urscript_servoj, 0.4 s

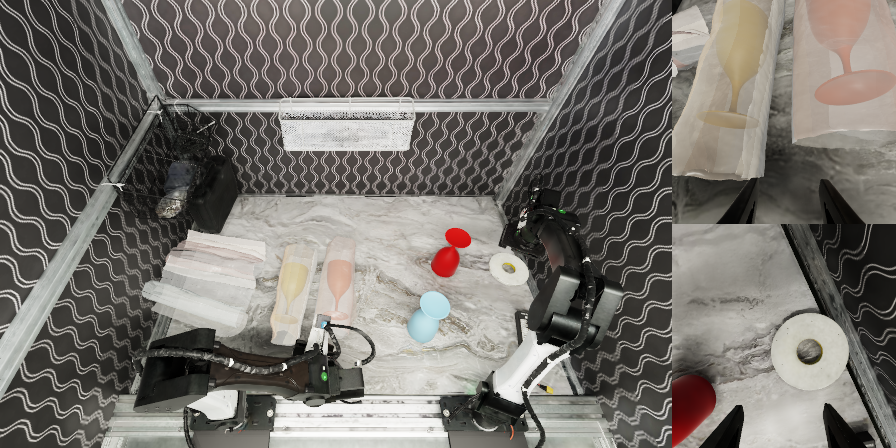R joints -21 106 90 -51 1 4, 410 -466 143, 35 -16 -92, -42 -91 0, 59. L joints -84 83 40 -50 -49 -73, 149 120 85, 75 11 -65, -8 -96 -26, 42. Camera -120 56 908, 63 0 -78, 0 -100 0
servoj([-0.3586, 1.8527, 1.5785, -0.8950, 0.0212, 0.0649]) # right
rq_move(98) # right
servoj([-1.4730, 1.4449, 0.7067, -0.8695, -0.8606, -1.2767]) # left
rq_move(144) # left

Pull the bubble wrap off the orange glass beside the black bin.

servoj([-0.3608, 1.9110, 1.5174, -0.7766, 0.0194, 0.0641]) # right
rq_move(96) # right
servoj([-1.4178, 1.4982, 0.6487, -0.6726, -0.8602, -1.1736]) # left
rq_move(143) # left
